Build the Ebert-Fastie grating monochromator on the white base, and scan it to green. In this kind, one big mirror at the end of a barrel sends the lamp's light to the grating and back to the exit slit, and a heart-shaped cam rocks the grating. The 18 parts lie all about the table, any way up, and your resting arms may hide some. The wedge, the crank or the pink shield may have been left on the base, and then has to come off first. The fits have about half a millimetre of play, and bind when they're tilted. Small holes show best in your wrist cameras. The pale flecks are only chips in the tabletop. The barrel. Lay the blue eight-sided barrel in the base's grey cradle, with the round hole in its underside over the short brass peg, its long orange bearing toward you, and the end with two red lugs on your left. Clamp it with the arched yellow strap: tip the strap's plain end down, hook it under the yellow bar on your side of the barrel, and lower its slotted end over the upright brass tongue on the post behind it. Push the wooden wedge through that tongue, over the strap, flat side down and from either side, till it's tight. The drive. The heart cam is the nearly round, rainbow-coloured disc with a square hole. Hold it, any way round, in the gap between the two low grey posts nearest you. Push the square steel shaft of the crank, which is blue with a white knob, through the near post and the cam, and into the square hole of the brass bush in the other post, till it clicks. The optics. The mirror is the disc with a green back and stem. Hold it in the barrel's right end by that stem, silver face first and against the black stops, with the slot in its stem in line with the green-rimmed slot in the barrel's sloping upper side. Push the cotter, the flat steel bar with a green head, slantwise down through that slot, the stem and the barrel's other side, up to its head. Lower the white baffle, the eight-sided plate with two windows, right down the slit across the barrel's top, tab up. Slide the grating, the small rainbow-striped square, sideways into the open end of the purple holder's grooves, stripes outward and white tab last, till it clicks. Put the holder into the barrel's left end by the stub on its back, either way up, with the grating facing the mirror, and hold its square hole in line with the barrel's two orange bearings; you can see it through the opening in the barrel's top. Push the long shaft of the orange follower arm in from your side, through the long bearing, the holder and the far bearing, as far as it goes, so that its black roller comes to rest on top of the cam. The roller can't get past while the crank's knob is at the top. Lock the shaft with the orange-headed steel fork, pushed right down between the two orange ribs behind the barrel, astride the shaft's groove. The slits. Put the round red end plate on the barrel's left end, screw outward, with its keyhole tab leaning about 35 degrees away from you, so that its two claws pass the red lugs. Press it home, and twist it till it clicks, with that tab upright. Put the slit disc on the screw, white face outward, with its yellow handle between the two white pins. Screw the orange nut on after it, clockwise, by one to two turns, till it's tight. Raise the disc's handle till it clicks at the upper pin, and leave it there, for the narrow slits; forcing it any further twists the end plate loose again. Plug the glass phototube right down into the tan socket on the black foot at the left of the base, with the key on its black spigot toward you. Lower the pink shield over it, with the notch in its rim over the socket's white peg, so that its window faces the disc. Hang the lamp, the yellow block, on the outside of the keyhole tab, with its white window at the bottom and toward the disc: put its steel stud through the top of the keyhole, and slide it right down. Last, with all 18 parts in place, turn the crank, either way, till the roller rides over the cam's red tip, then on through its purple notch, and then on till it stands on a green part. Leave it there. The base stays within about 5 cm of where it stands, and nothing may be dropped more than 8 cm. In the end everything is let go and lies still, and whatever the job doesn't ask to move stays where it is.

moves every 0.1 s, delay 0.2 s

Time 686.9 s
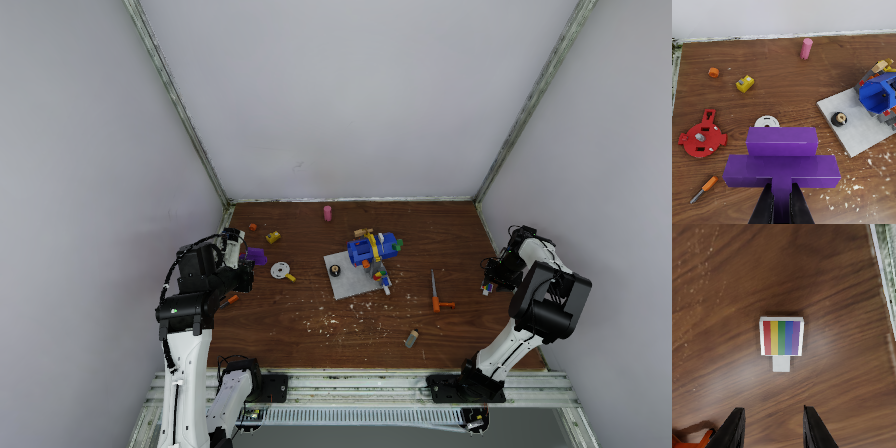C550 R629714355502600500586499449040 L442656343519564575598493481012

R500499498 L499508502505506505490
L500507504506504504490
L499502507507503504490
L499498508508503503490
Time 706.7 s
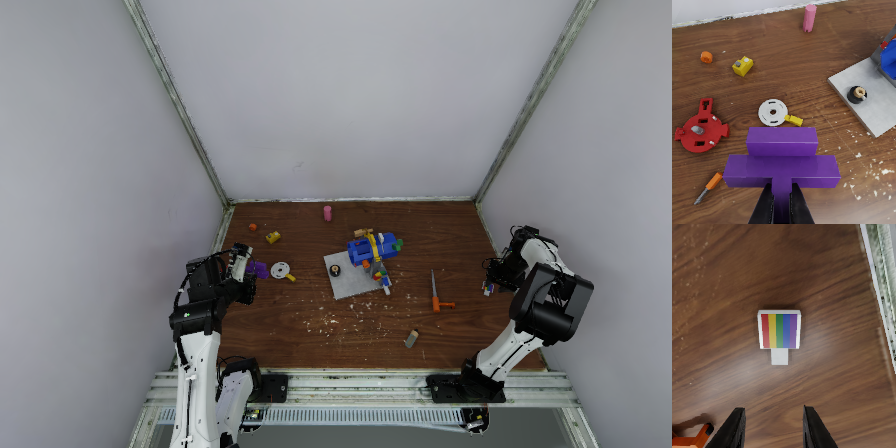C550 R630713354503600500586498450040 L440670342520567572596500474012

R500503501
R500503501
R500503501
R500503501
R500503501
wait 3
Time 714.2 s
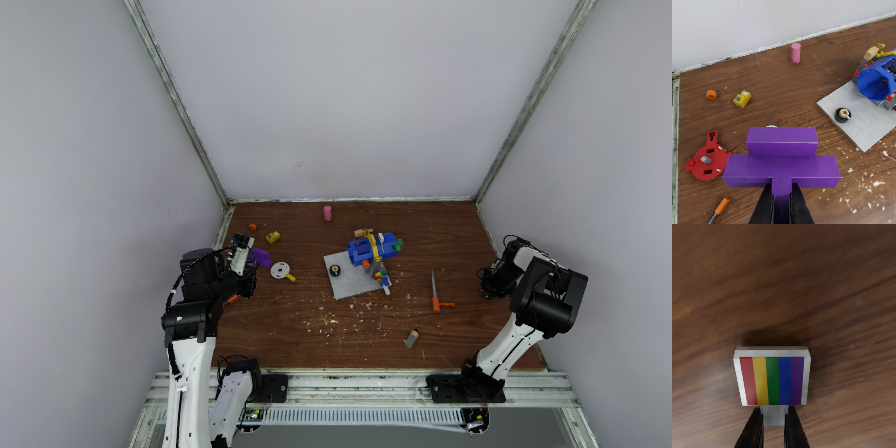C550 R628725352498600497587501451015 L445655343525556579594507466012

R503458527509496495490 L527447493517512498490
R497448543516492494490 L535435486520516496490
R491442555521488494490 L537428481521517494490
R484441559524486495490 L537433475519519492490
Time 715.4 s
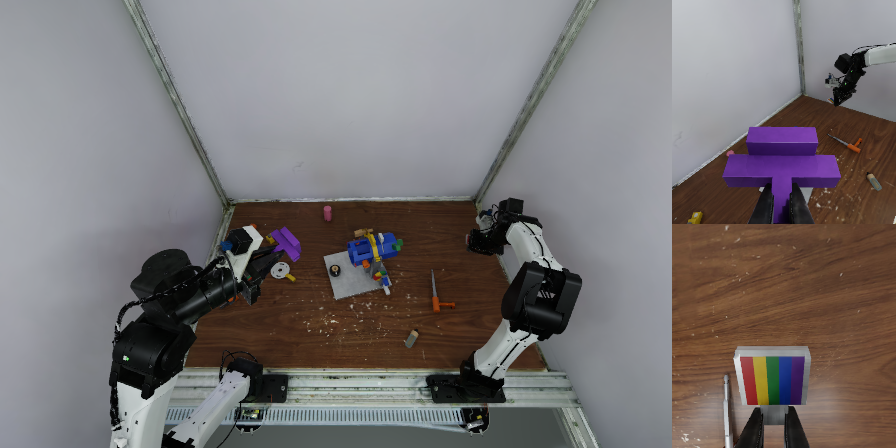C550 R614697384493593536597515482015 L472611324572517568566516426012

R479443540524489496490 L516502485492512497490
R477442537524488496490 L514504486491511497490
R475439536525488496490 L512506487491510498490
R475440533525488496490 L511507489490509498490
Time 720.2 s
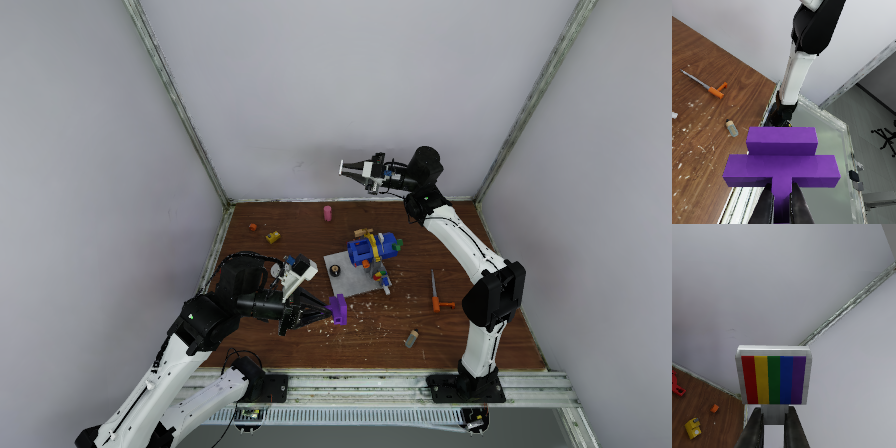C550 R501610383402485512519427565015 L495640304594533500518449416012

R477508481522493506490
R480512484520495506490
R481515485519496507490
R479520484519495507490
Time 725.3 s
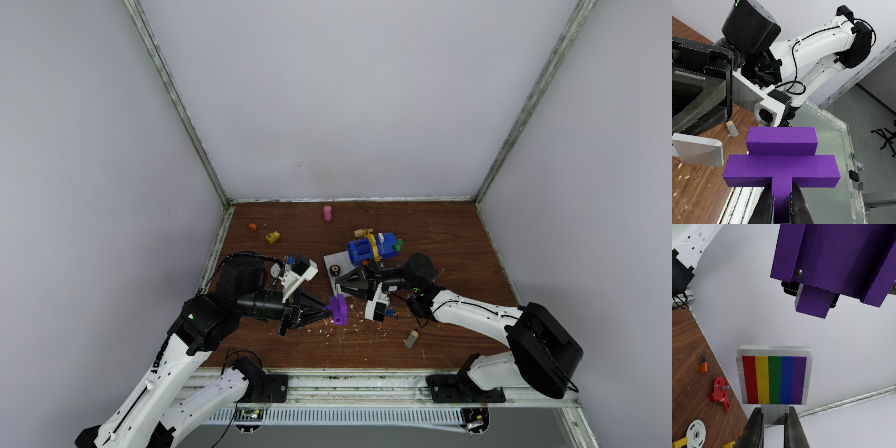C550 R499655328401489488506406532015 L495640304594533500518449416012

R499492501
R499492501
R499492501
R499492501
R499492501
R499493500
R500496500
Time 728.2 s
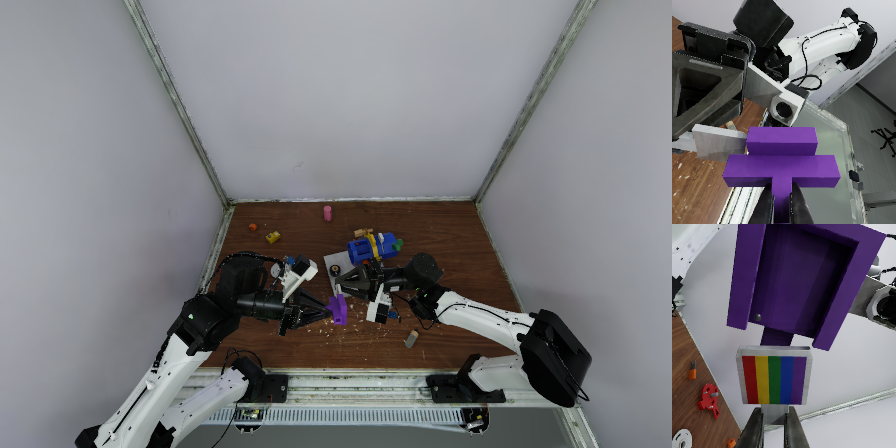C550 R499648325402486486509405530015 L495640304594533500518449416012

R499504500
R499504500
R499504501
R498504501
R499503500
R499503500
R499503500
R499503500
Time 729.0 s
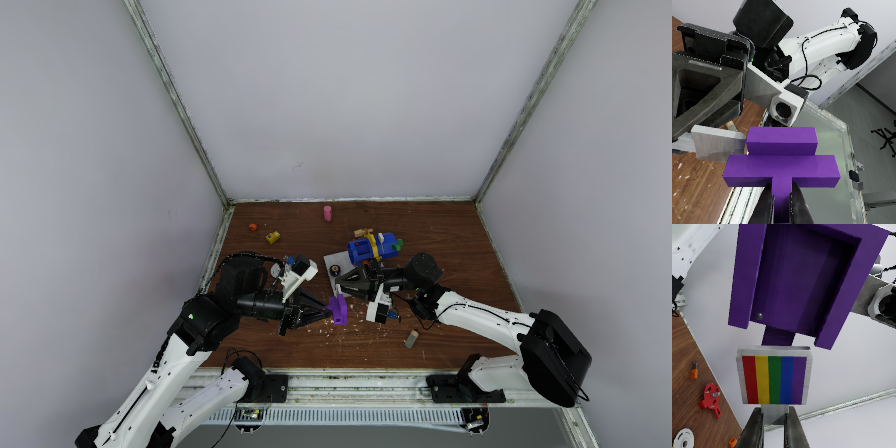C550 R498649325402487487508405531015 L495640304594533500518449416012

R499503500
R499503500
R499503500
R499503500
R499502500
R499502501
hold
R500500499
R500499497
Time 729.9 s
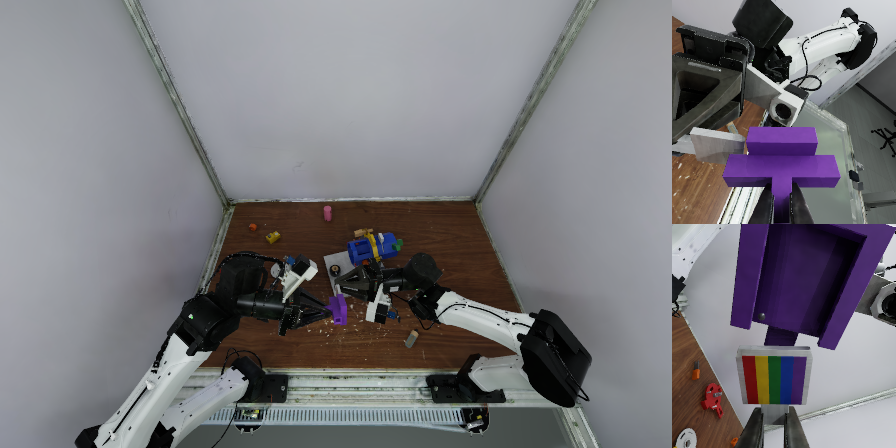C550 R498649324402487487508405531015 L495640304594533500518449416012

R501498496
R502497495
R500498496
R499499497
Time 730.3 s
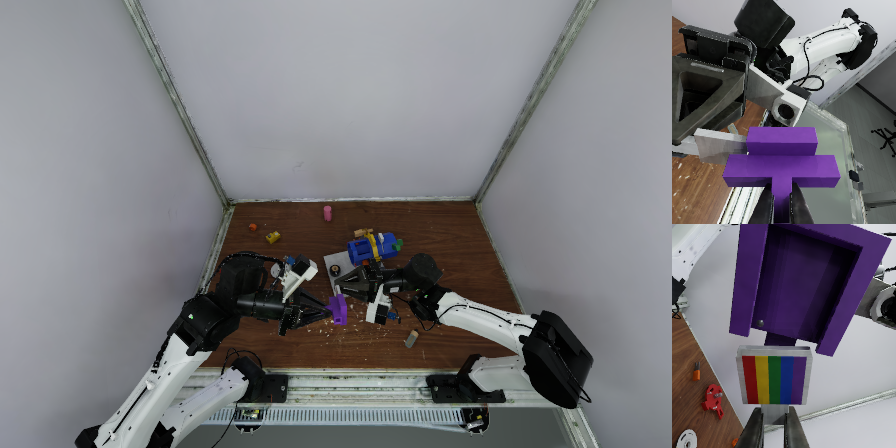C550 R498649324402487487508405532015 L495640304594533500518449416012

R498498498499500500490
R499497500497500499490
R499497501
R499497501
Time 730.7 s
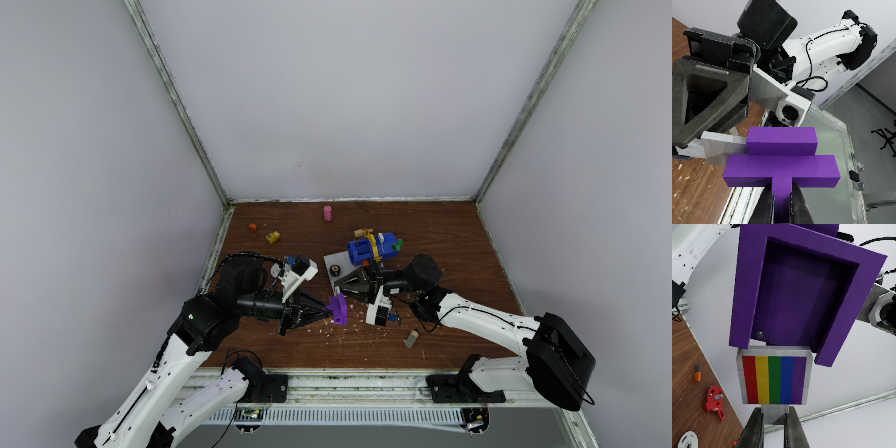C550 R498648323402488487507406532015 L495640304594533500518449416012

R500497501
R500497501
R500497501
R500497501
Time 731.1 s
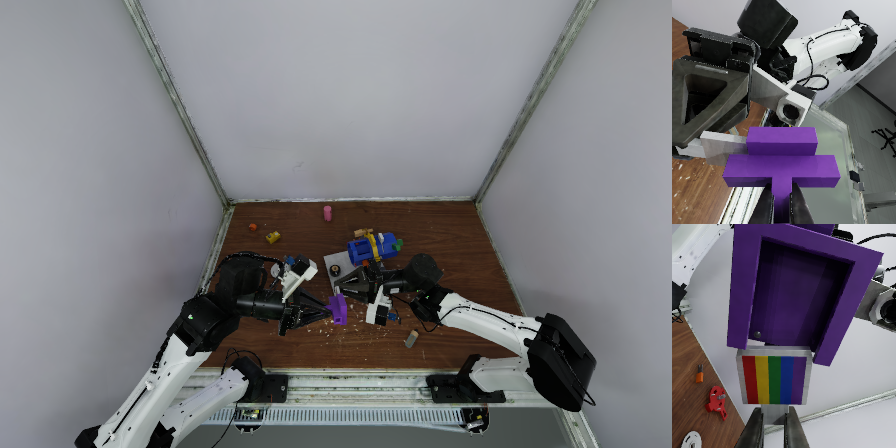C550 R498648323402488487507406534015 L495640304594533500518449416012

R500497501
R500497501
R500497501
R500497501
R500497501
R500497500
R500498500
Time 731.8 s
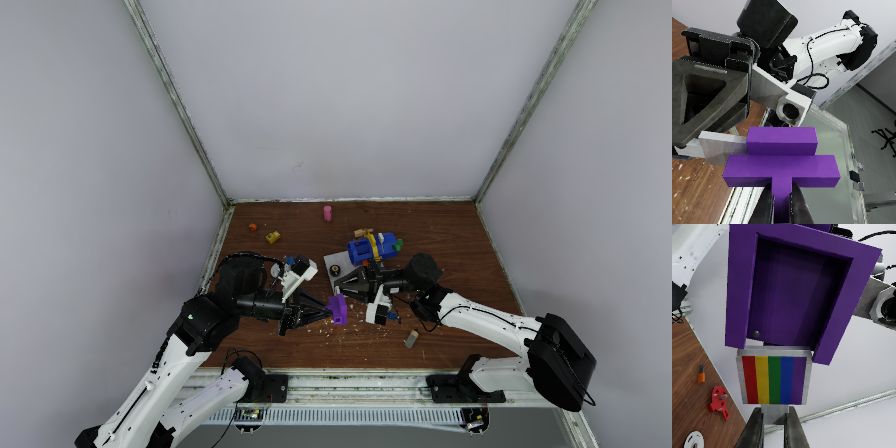C550 R498648323402489487506406535015 L495640304594533500518449416012

hold
R500499498497500500490
R501500497495499500490
R501501496492499500490
R501501494491499499490
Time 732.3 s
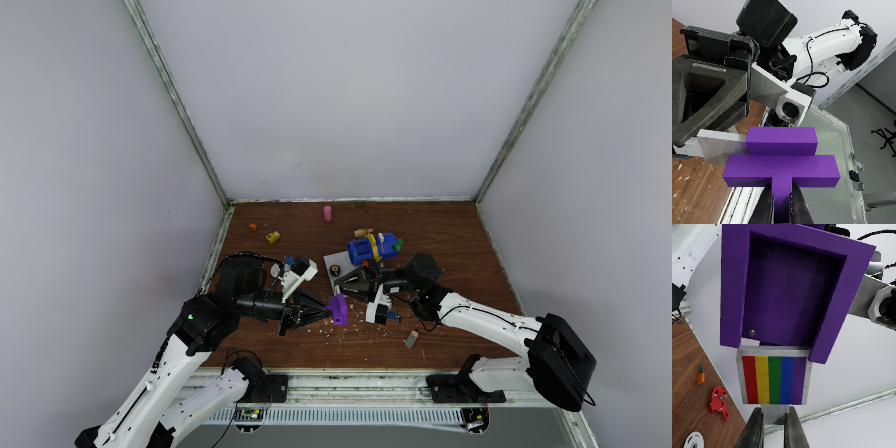C550 R498648323402489487506407536015 L495640304595533500518449416012

R501502492490499499490
R502503491490499499490
R502503491490499500490 L500502500
R502503491490499500490 L500503500
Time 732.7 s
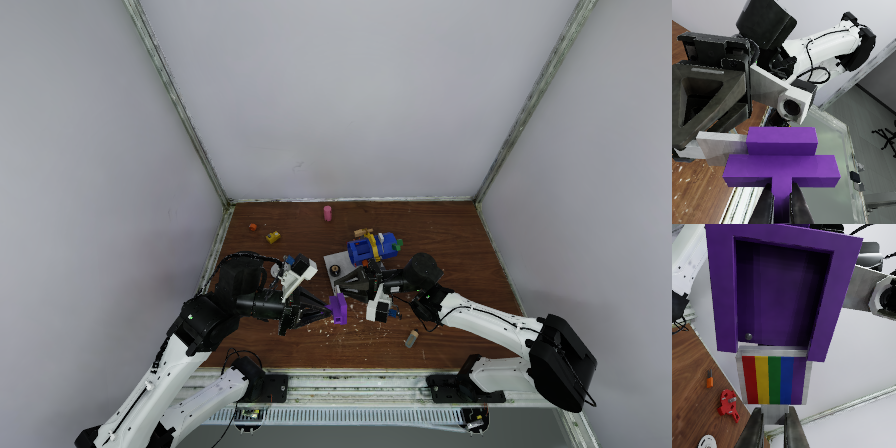C550 R498648322401489487504410544015 L495639304595532500517449415012

R502502492493499500490 L500503500
R501502493496499501490 L500503501
R501501494 L500503500
R501500494 L500503500
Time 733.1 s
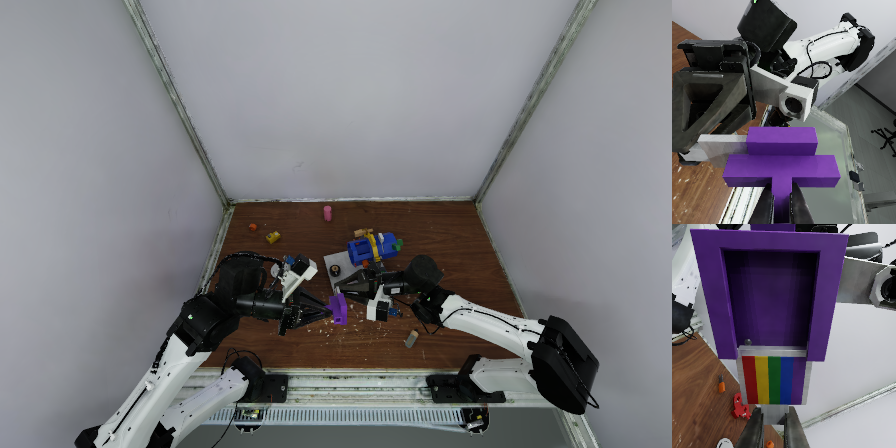C550 R498649321401490488503415552015 L495639304595532500517449415012

R501500494 L500503500
R501500494 L500503501
R501500495 L500503500
R501500495 L500503501
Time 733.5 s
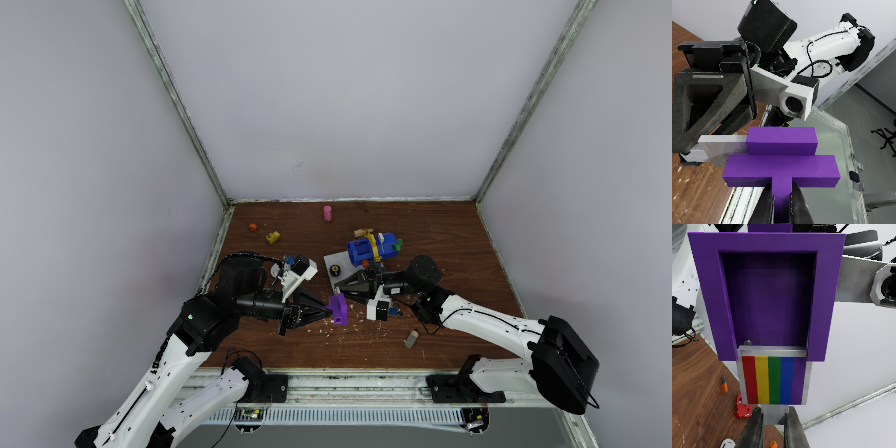C550 R498649321401490487502415553015 L495639304595532500517449415012

R501500495 L500502501
R501499495 L500502501
R501499496 L500502501
R502499496 L500502501
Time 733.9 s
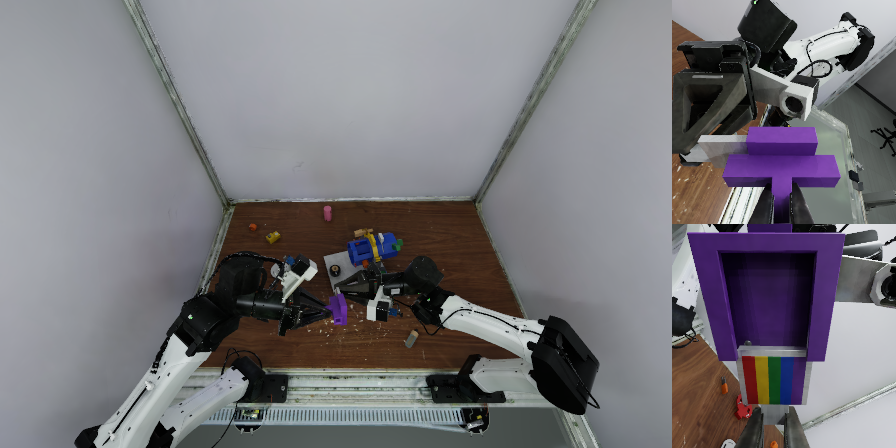C550 R498649321401489488502416554015 L495640304595532499517449416012

R502499496 L500502501
R501499496 L500502501
R502499496 L500502501
R502499496 L500502501
R501499497 L500502501
R501499498502501501490
R501500499
R501500500
R501499498
R501498497
R501498497
R501498497
R501498497503501501490
R501498498503501502490
R501498498503501502490
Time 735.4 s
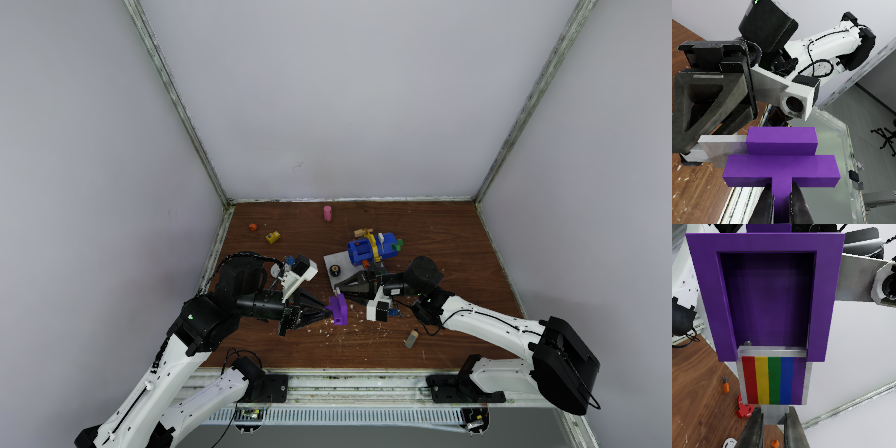C550 R498649321401490488502416554015 L495640304595532500517449416012

R501498497503500502490
R501498498503500502490
R501498498503500502490
R501498498503500502490
R501498498503500502490
R501498498
R501497497
R501497497
R501497498
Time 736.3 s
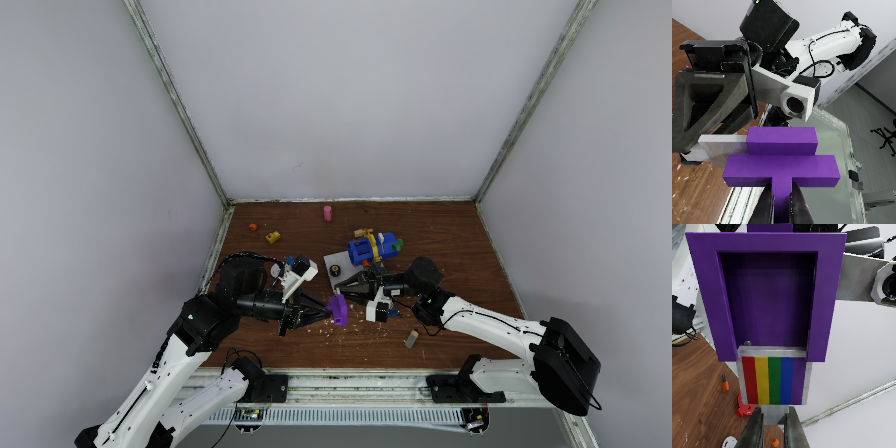C550 R498650321401490489503416554015 L495640304595533499517449416012

R501497497
R501499497
R502501497
R502502497
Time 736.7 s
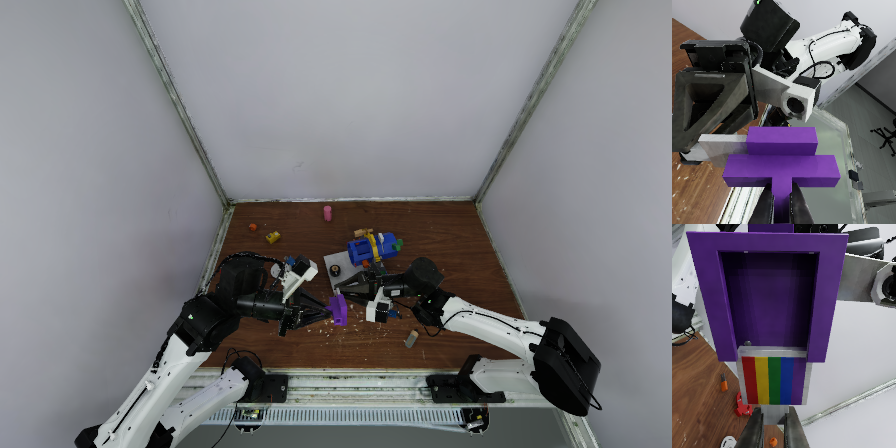C550 R498650321401490490503415553015 L495640304595533499517449416012

R503502496
R503502496
R503503495 L500498500
R503503496 L499498500
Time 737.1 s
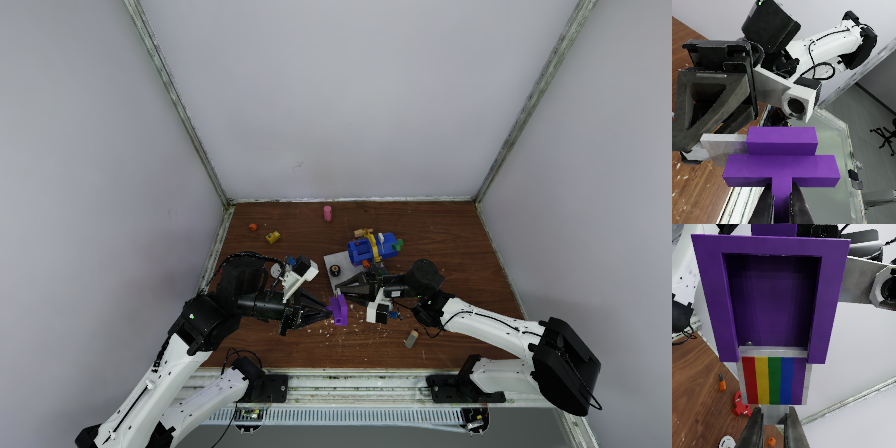C550 R499650321401489490504415552015 L495641304594533499517448416012

R503504496 L499497500
R503503496 L499497500
R503503496 L499497500
R502501495 L499496500
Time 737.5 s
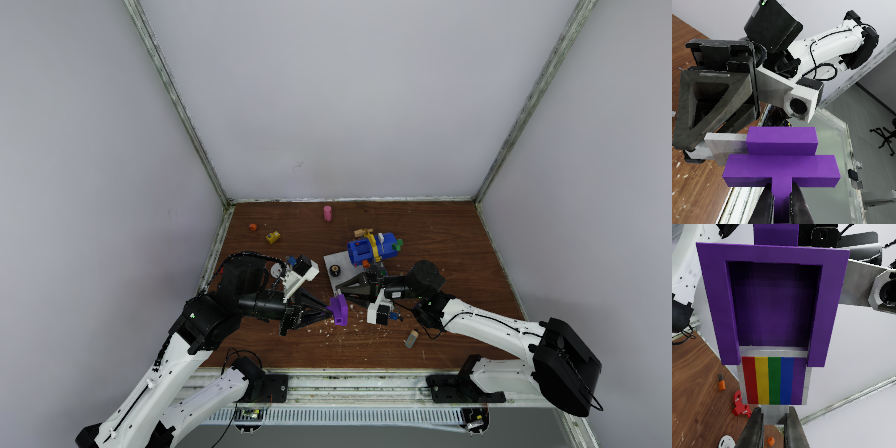C550 R499650320401488490505415552015 L495641304594534499518448417012

R502501495 L499496500
R500499496 L499496500
R498497498 L499496500
R498497498 L499496500
R499497498 L499496500
R499497499 L499495499
R499497500 L499495499
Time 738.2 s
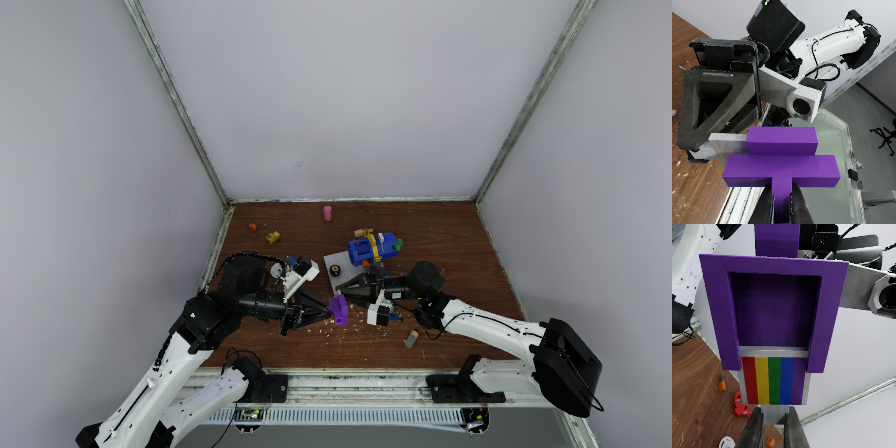C550 R499650320401488490505415552015 L495641304594534499518448417012

R499497500 L499495499
R499497500 L500495499
R499497500 L500495498
R499497500 L500495498
R499497500 L499495499
R499498501 L499495499
R499498501 L500495499
R499498501 L500496499
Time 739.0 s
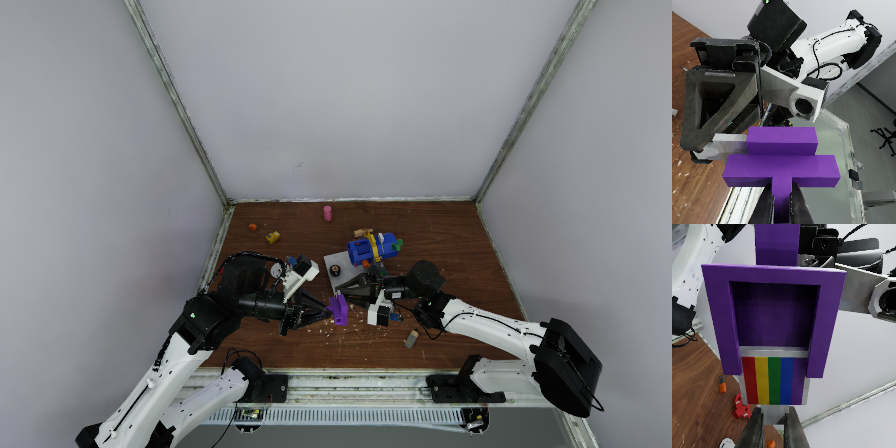C550 R499650319401489489504415552015 L495641304594534499519448417012

L500496499
L500495499
L500496499
L500496500
L500496500
L500496500
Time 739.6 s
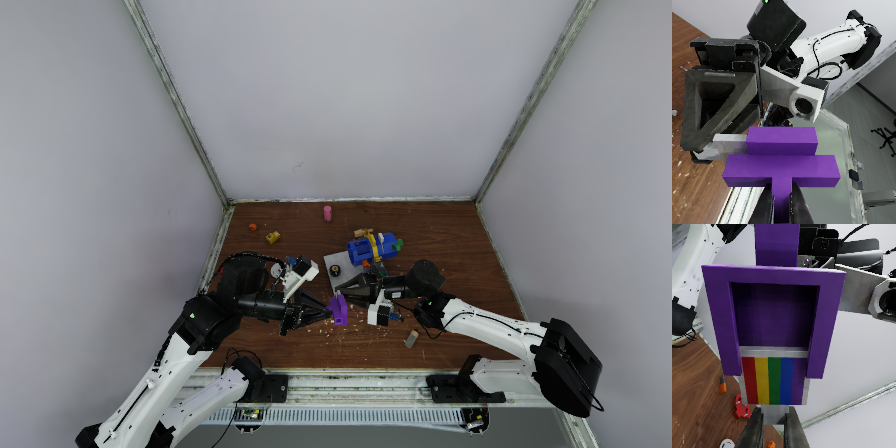C550 R499650319401489488504414552015 L495641304594534500518448417012

L500496500
L500496499
R501499498499499500490 L500496499
R501498494 L500496499
R502497492 L500497500
R502495489 L500497499
R503493486 L500497499
R503493486 L500497499
R503493487 L500497500
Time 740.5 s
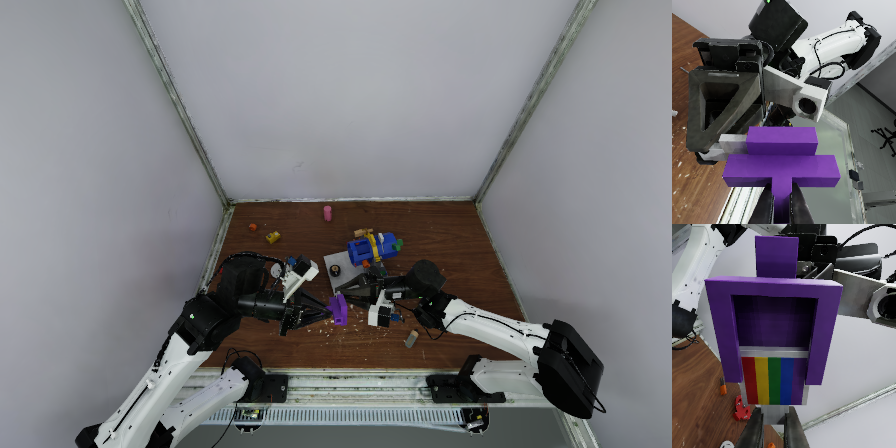C550 R499649318401489487503414552015 L495641304594534500518448416012

R503494488 L500497500
R503494488 L500497500
R503493488 L500497500
R502495490 L500497500
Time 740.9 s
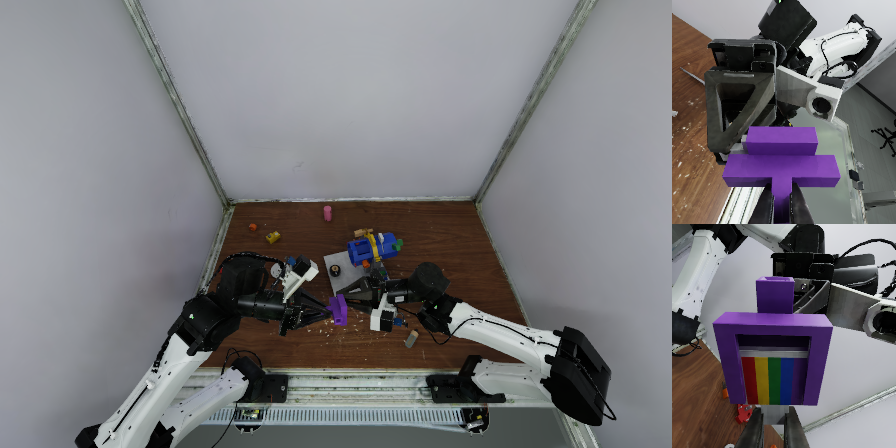C550 R499647315401489487503415553015 L495641304594534500518448416012

R502496493 L500497499
R501498495 L500497499
R501498496 L500497499
R501498496 L500497500
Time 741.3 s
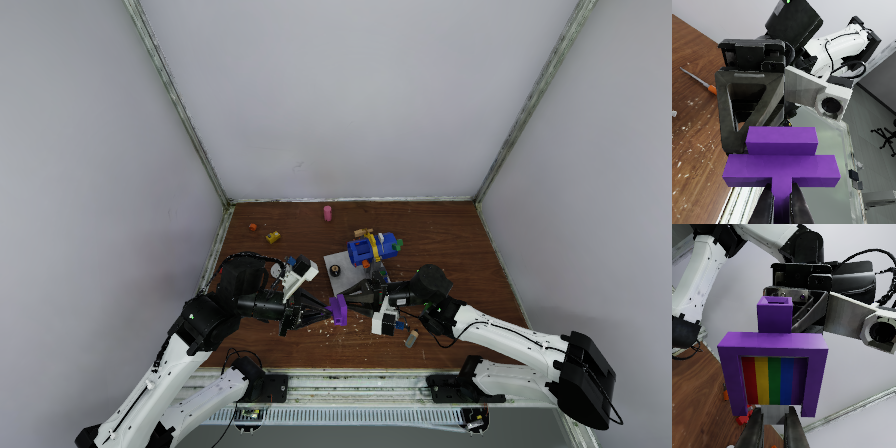C550 R500646313401489488503415553015 L495641304594534500518448416012

R501498496 L500497500
R501498496 L500497499
R501498496 L500497499
R501499496 L500497500
R501499497 L500498500
R501499497 L500498500
R501500497 L500498501
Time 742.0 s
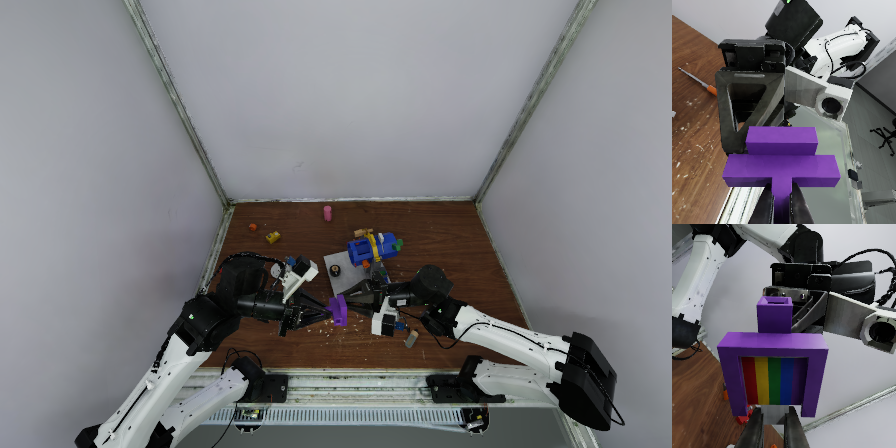C550 R500645312401489488503415553015 L495641304594533499518448416012

R501500498 L500498501
R501500498
R501500498
R501500498 L501498501
R501500498 L501498501
R501500497 L500498501
R501500498
R500500499500499500514 L501498501
R500500500500500500506
R499501502500501500500
R498502504499502499500
R498501504
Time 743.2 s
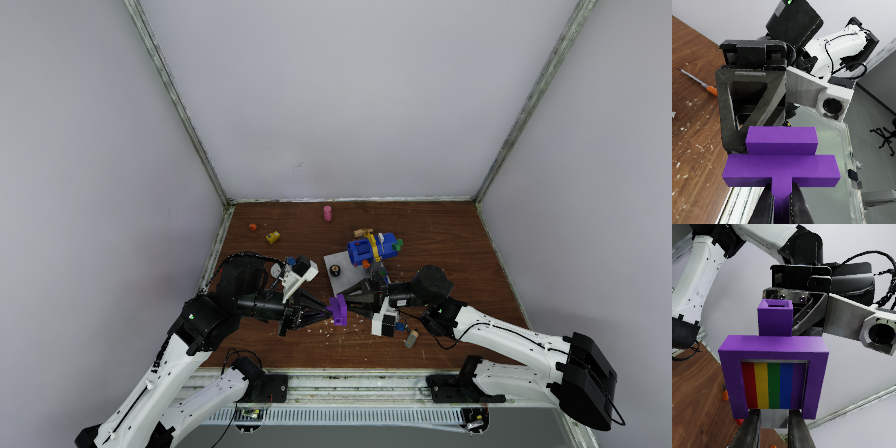C550 R500645312401489488503415553020 L495641304594533499518448416012

R499501503
R499501503
R500501502500501499500
R500501502
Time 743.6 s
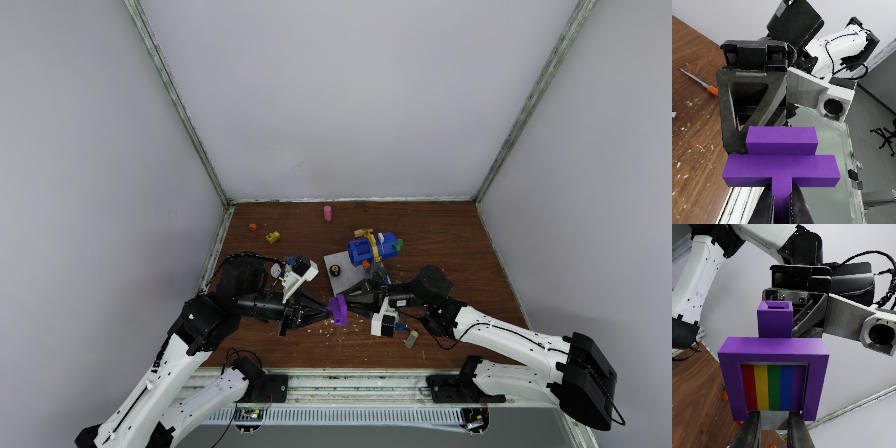C550 R500645312401489489503415553020 L495641304594533499518448416012

R500501501500500500500
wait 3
R500502501
R500502501
R500502501
R500503501
R500503501
R500503501
R500503501
R500503501
R500503501
R500503501
R500503501499500499487
R500503501499500499487
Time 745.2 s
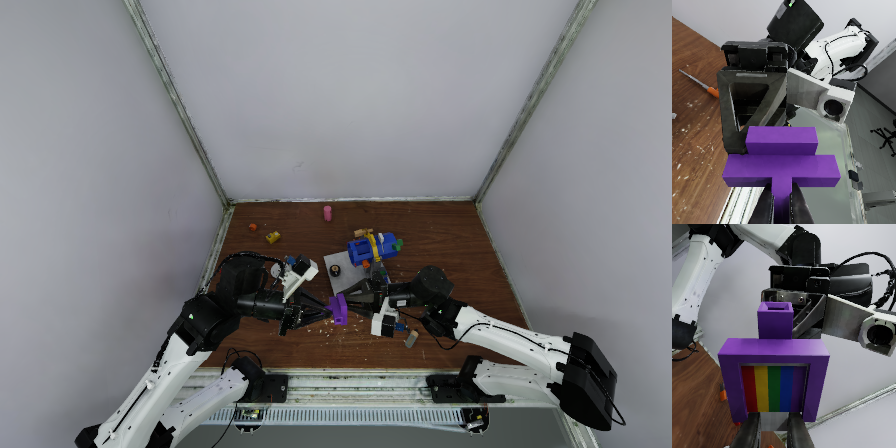C550 R500644312401488489504415552019 L495640304594533499517448416012

R500504501499500498492
R500504501499500498492
R499504501499500498492
R500504501
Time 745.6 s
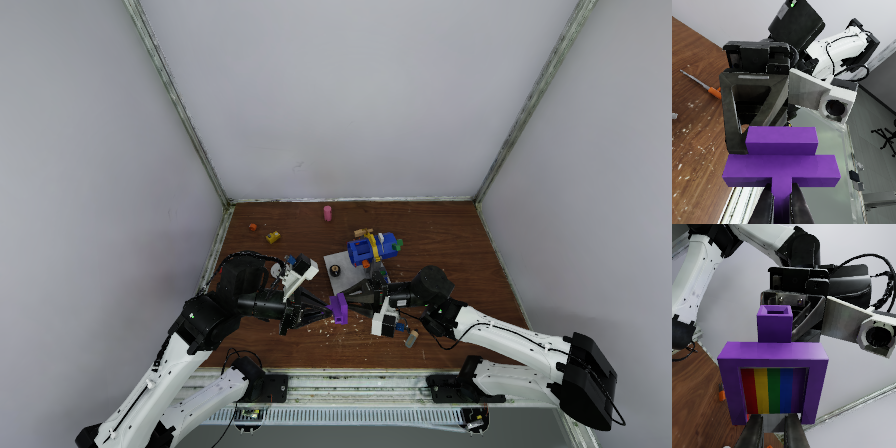C550 R500644312401488489505415552015 L495640304594533500518449416012

R500504501
R500504501
R499504501
R500504501
R500504501
R500504501
R500504501
R499504501
R500504501
R500504501
R500504501
R500504501
R500502500
R500501498499499499490
R500499497500499500490
R500498496
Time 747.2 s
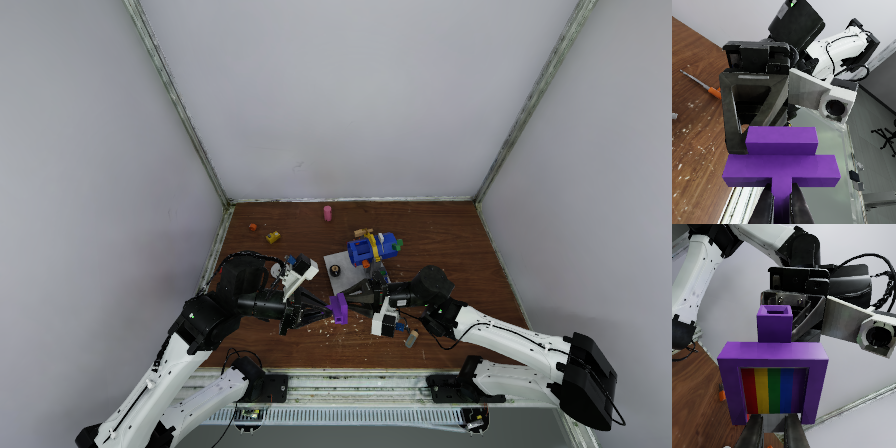C550 R500644312401488489505415552015 L495640304594533500518449416012

R501496494501498501490
R501494493502498502490
R501494493
R501494493
R501495493
R501495493
R501495493
R501495494
R501495494
R501495494
R501495494
R501495494
R501495494
R501495494
R501495495
R501496496
R501496496
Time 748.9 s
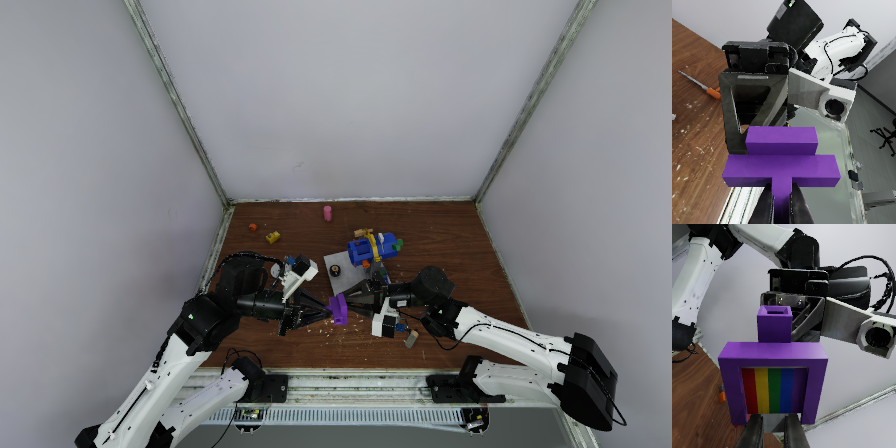C550 R500644312401488489505415552015 L495640304595533499517449416012

R501496496
R501496496
R501496496
R501496496
R501496496
R501497496
R501497496
R501497497
R501497497
R501497497
R501497497
R501497497
R501497497
R501497497
R501497497
R501497498
R501498498
R501498498
R501497498
R501498498
R501498498
R500498498
R501498498
R501498498
R500498498500499501514
R500498498500499501507
R500498498
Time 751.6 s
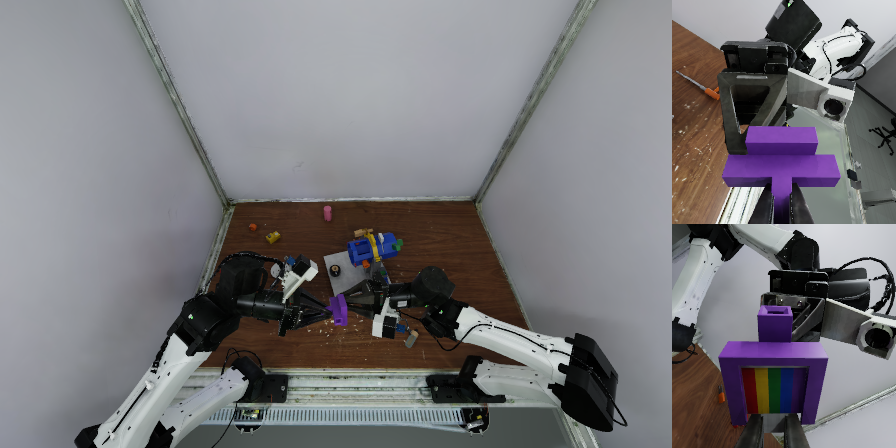C550 R500643311401487488505414551016 L495640303595532498516449416012

R500498498 L500502501
R500498498 L500502501
R500498499 L500502501
R500499499 L500502501
R500500500 L500502501
R499500500500500500500 L500502501
R499501501 L500502501
L500502501
L500502501
L500502501
L500502501
L500502501
L500502501
hold
L500502501
L500502501
hold
L500502501
L500502501
hold
R509502502
R519503503
R528504504 L500502501
R534505505
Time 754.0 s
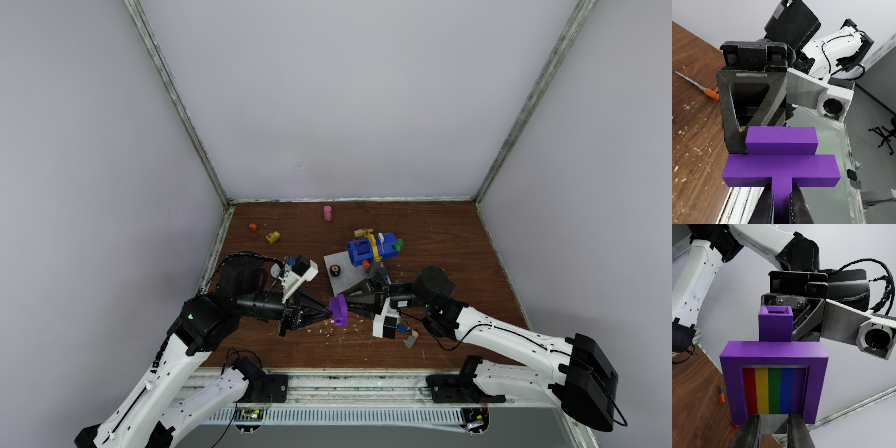C550 R500643311402487487505414551020 L495640303595532498516449416012

R533492512493503498500 L498496495
R529495526482507492500 L499485490502505494490
R518502534471510488500 L500481489504505493490
R511504535464511486500 L500481488504506493490
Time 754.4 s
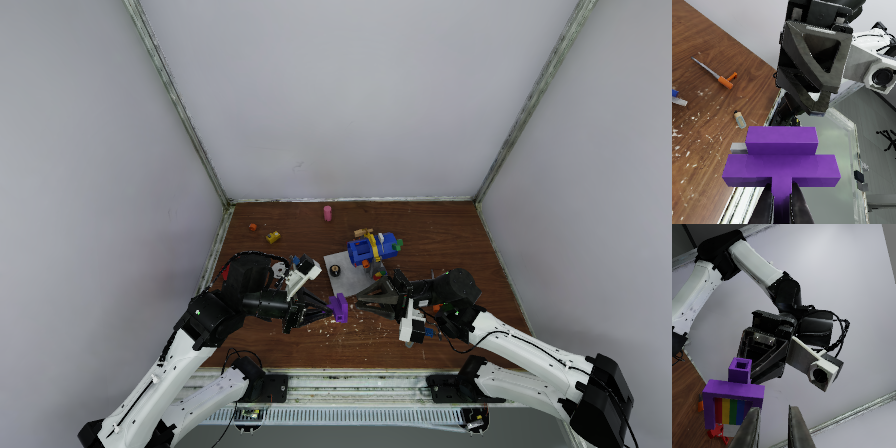C550 R511635309404480482511410542020 L495645306592539502525447419012

R506513534459512486500 L500481488504506493490
R503521537456514485500 L500480489504506493490
R502528540455516486500 L501480488505506492490
R502531542455519486500 L501479489505506492490
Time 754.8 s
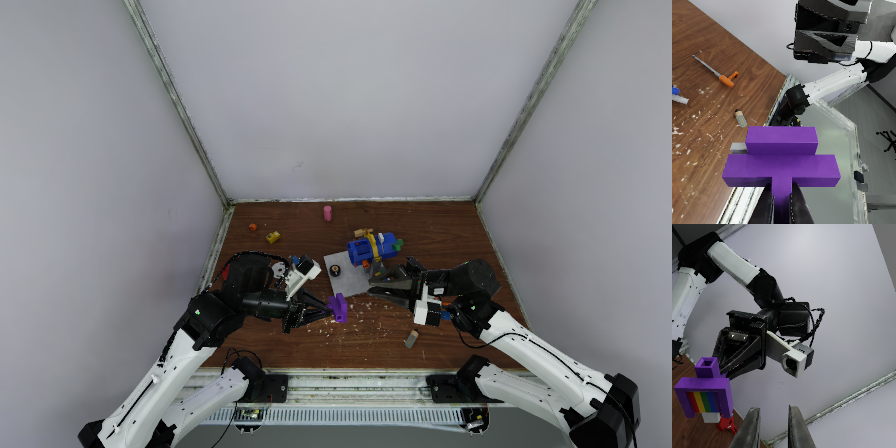C550 R516627312403481488509417555020 L495645306592539502525446419012

R503535543456520487500 L501479489505506492490
R504536542457521487500 L501479489505506492490
R505539542458522487500 L501479489505506492490
R506541541458523487500 L501479489505506492490
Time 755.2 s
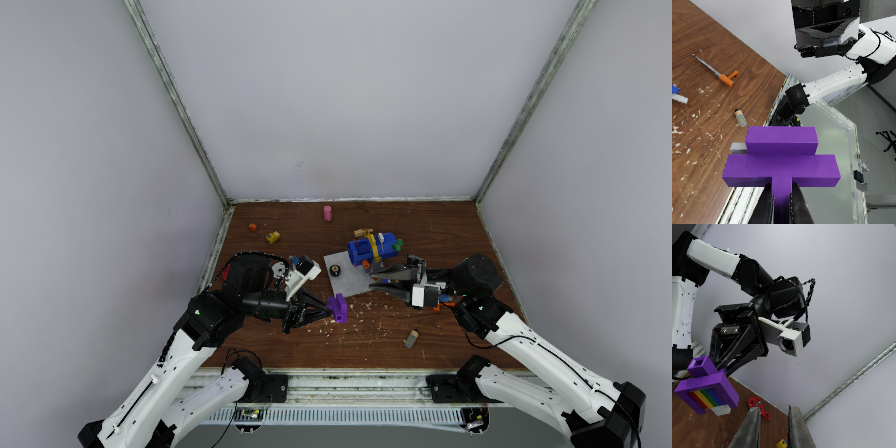C550 R517628316401485499509435575020 L495645306592540502525446420012

R508545540459523487500 L502480490505506493490
R509548539459524487500 L502482492504505494490
R511551538460524488500 L501485494504504495490
R512552536460525488500 L501489496503503496490
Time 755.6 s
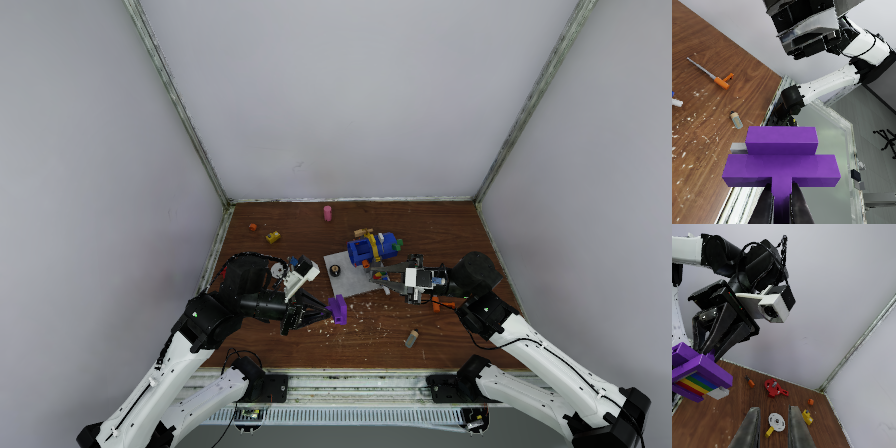C550 R518631321401492514516456588020 L495643305593537501522447418012

R514555534461525487500 L501491497503503497490
R516558532462525487500 L501491497503502497490
R518561529463525487500 L501491498503502497490
R520562526464525487500 L501491498503502497490
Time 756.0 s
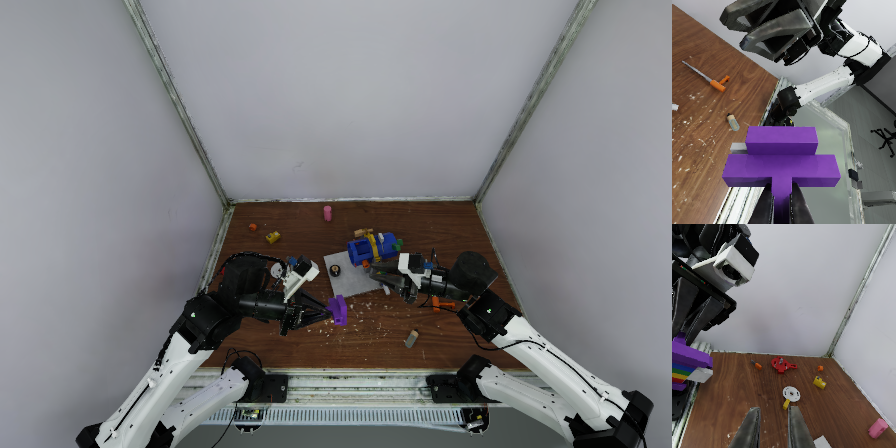C550 R519637327404503529528480594020 L495642304593536500520447418012

R522565523465526486500 L501491498503502497490
R524570522465526485500 L501492498503502497490
R526574520465527484500 L501492498503502497490
R529578519466528483500 L501492498503502497490
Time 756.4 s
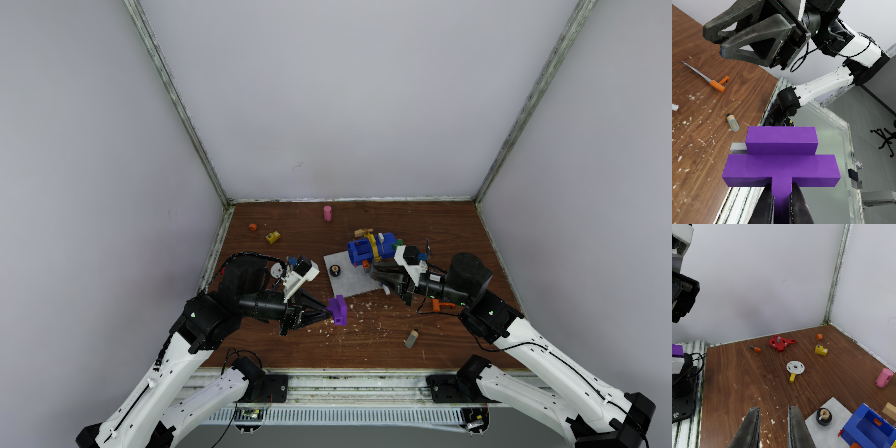C550 R521644331410514541541500591020 L495642304594535500520447418012

R526569515472523485500 L500493498502501498490
R529571513473524484500 L500494498502501498490
R533572511473525484500 L500494498
R537577509472527482500 L500494498
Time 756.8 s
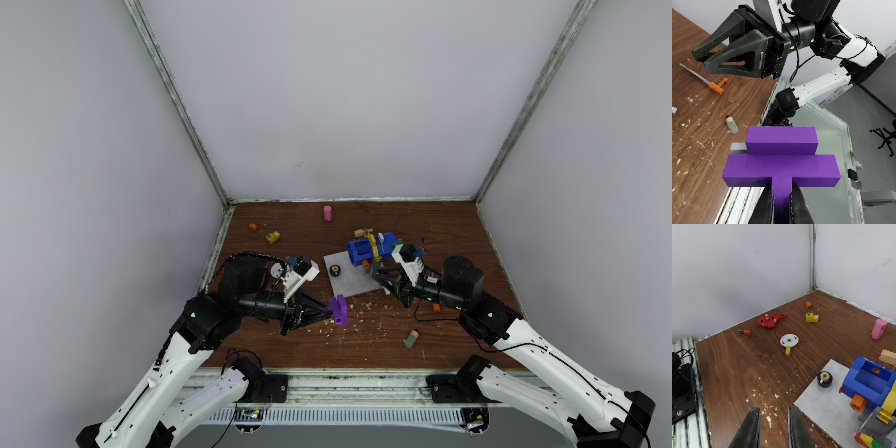C550 R524654334418528550555515582020 L495642304594535499519447417012

R534568507477523483500 L500495499
R537569506477524482500 L501495499
R541571504477525482500 L501495499
R538564503480522483500 L500495499
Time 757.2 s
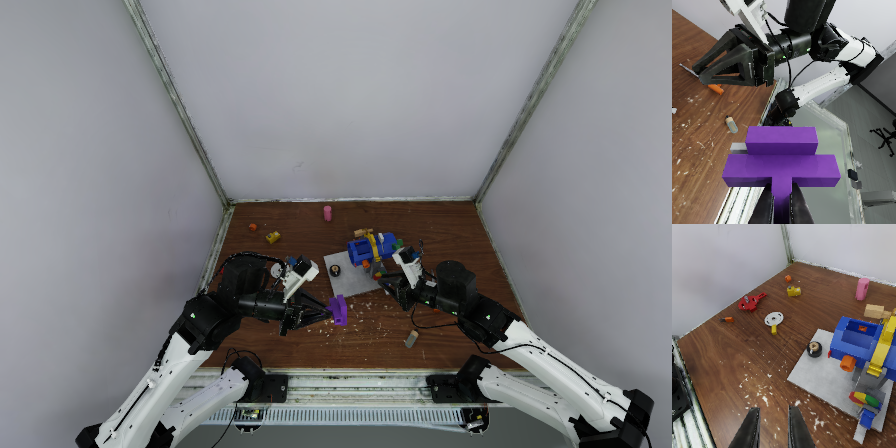C550 R528663335428541556567524570020 L495642304594534499519447417012

R542567501480524481500 L500495499
R546568499480525480500 L500495498
R542561498483522482500 L500495499
R547564497483524480500 L500495499
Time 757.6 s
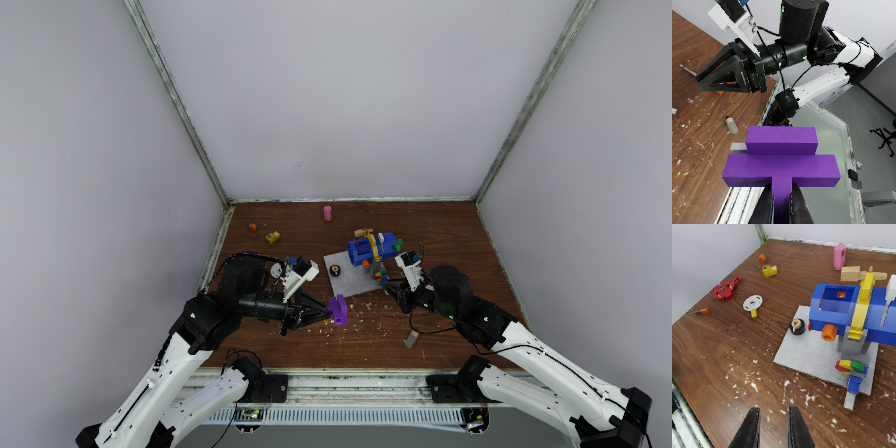C550 R533672336439551560578527557020 L495641304594534499519447417012

R542553496486520482500 L500495499
R548557495485522480500 L500495499
R554561493485525478500 L500495499
R549556493487521479500 L500496499
